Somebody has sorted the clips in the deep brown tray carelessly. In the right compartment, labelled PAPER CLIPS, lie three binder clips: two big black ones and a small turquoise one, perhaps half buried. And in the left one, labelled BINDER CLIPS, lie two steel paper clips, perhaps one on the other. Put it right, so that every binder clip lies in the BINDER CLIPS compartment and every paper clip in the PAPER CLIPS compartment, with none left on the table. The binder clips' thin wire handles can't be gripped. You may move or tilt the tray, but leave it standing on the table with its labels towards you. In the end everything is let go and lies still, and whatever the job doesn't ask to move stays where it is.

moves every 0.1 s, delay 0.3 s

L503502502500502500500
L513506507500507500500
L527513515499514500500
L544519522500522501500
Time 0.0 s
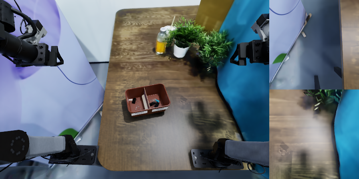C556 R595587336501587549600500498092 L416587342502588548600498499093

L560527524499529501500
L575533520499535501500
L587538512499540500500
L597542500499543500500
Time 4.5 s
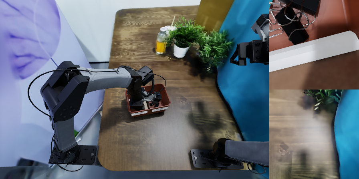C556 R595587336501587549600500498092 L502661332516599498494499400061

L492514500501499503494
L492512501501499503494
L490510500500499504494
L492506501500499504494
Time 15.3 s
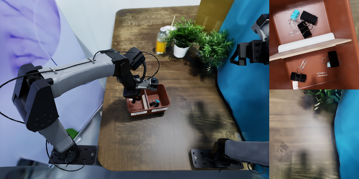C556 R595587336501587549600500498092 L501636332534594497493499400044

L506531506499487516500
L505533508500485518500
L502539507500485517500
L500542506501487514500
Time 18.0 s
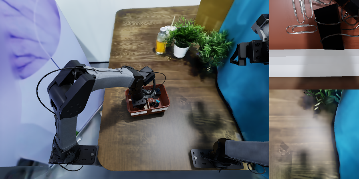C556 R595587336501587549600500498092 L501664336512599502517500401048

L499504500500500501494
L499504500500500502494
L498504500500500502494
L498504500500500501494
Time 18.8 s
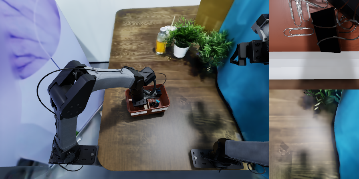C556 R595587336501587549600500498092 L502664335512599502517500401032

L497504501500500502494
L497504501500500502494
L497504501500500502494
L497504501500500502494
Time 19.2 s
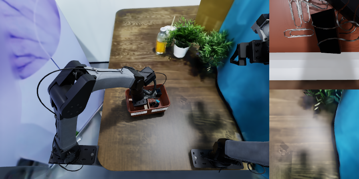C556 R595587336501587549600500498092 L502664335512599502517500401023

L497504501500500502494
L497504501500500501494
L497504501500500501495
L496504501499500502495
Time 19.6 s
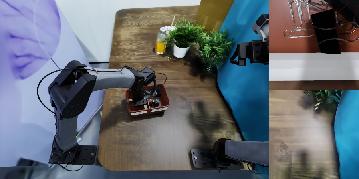C556 R595587336501587549600500498092 L502664335512599502517500401015

L496504501499500502495
L497504500500500501495
L498504500500500501495
L498500500499500502507
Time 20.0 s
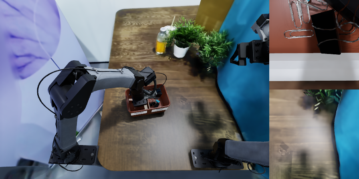C556 R595587336501587549600500498092 L502664335512599502517500401010

L499497500
L500496501
L500496502
L500497502
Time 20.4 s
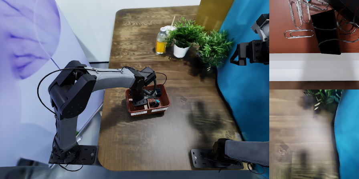C556 R595587336501587549600500498092 L502664335512599502517500401010

L500497501
L500497501
L500496501
L500497501
L500497501
L501497501
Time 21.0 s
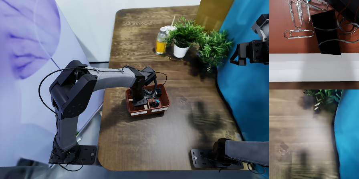C556 R595587336501587549600500498092 L502664335511599501517500401010

L501497501
L502497501
L502497501
L503497501
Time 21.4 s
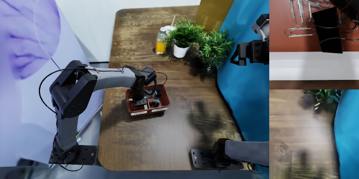C556 R595587336501587549600500498092 L502664335510599502517500401009

L503487501
L503478501
L505480502501500497500
L507483504503500495500
L506486503503500495500
L505487502502500496500
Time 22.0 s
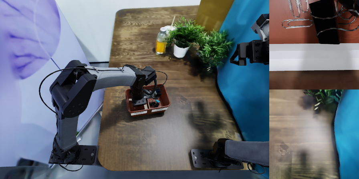C556 R595587336501587549600500498092 L500663335507600500517499401009

L505487502502500496500
L505487502502500496500
L506481504503500495500
L508476505503500495500
L509466506503500494500
L510459506503500494500
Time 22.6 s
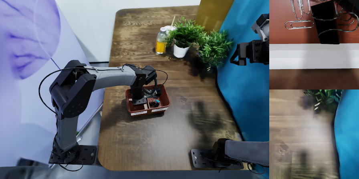C556 R595587336501587549600500498092 L501662335508600501517499401009

L513446507504500495500
L516436507504501495500
L527448511505500498500
L536464514506500500500
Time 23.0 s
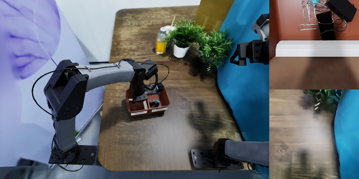C556 R595587336501587549600500498092 L502652337510599503517501401009

L538485513505499504500
L535515512503498510500
L533529515503496513500
L528529514504496510500
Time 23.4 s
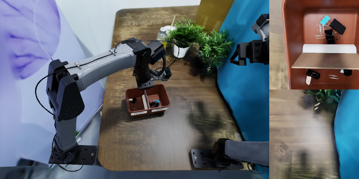C556 R595587336501587549600500498092 L511631341514598510516507402009

L514537507503496508500
L501543501500497508500
L495548498498497508500
L492549495497498509500
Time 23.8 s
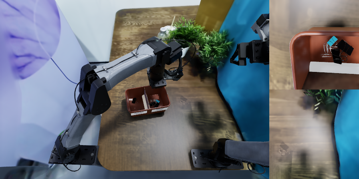C556 R595587336501587549600500498092 L521636345505599512516511402009

L494548495497499508500
L496544496498499506500
L497541496498499505500
L496538494497499505500
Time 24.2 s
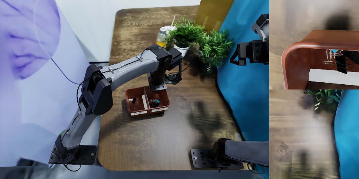C556 R595587336501587549600500498092 L520644346501599513518513402009

L496534494497499505500
L496530494497499505500
L497529495497499505500
L498530495498499504500
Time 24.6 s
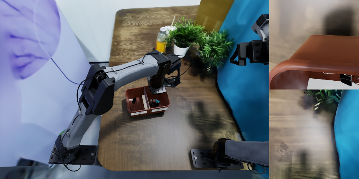C556 R595587336501587549600500498092 L520650346501599514518513402009

L498532496498499504500
L497531495497499504500
L497526495497500504500
L497523495498500504500
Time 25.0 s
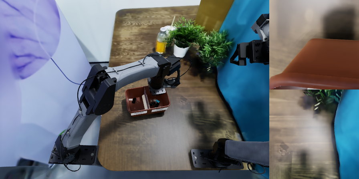C556 R595587336501587549600500498092 L521653347501599514518513403009

L496522494498500504500
L496522494497500504500
L496521494497500505514
L497520495498500504509
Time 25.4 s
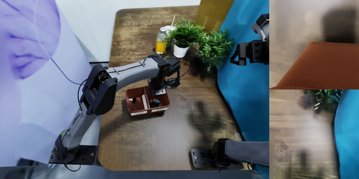C556 R595587336501587549600500498092 L521654347501599514518514403009

L497520495498500504500
L497517495498500504500
L498512496498499503500
L499506498
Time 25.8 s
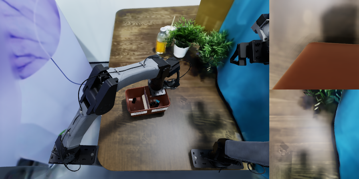C556 R595587336501587549600500498092 L521656347500599513518513403019

L499502499
hold
hold
hold
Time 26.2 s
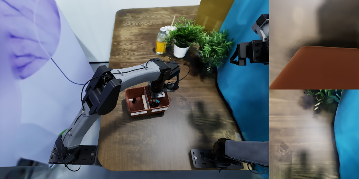C556 R595587336501587549600500498092 L520660346497599512518512402018

hold
R492506505499495500500 L501493501501501499500
R484512511498490501500 L503487502502501498500
R475517517497484501500 L506473504503500496500
R470520520497481501500 L509458506504500494500
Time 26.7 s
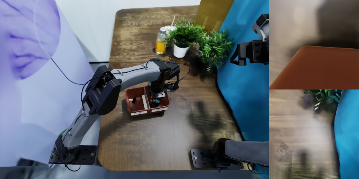C556 R595587336501587549600500498092 L520660346497599512519512402018

R475516516498484501500 L513455508505501492500
R477514512498485501493 L513447510506500490500
R477512511499485501493 L507441508506500492500
R474514513499483501500 L506432509506499491500
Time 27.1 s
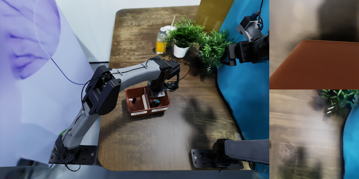C556 R588591341495588547599500512092 L520657346497599511518512402018

R480512509499487501500 L508440510507499490500
R479512508499487501500 L497446513506497491504
R477512508499486502500 L482449514504494493500
R473515510499484502500 L474445517503492493500
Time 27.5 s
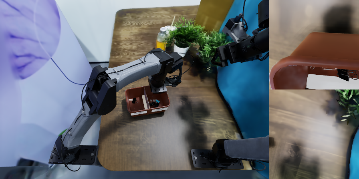C556 R582594345488589545597500525086 L521646346499599513519513403018

R478514508499487502500 L478447520504492492500
R477514506499486501494 L476450523505490491506
R474513506499485501494 L473454522505489491506
R470515507499483502500 L466455523504487491500
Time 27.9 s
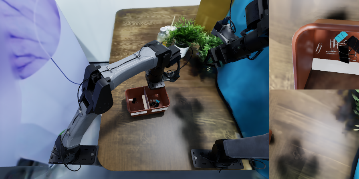C556 R575598348482589542593501537086 L516639348497599512522513403022

R477513505499487502500 L471463517503490492500
R476514503499487502500 L470466514502489492506
R473514503499485502500 L468468511501489493506
R469517503499483502500 L465465514501488492500
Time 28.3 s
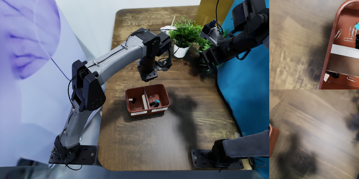C556 R568601350476589539587501549081 L507630354500599516533515407027

R467519502499482502494 L461462515503487491507
R466518500499482502494 L460461513503486490507
R467517500499482502500 L460462510503487490500
R467518499499482502500 L461463508503487490506
